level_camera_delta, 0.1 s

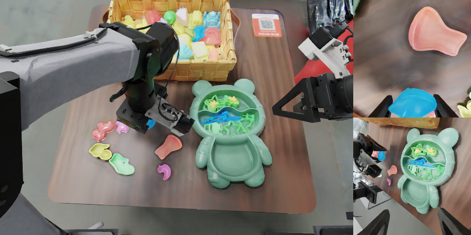R 205 403 198, -59 79 15, 80 54 26, 69. L -74 537 236, -2 100 -3, -46 -3 -89, 57. Camera 573, 0 91 41, 100 0 0

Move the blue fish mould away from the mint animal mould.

R500500500500500500501 L505512505501504498497
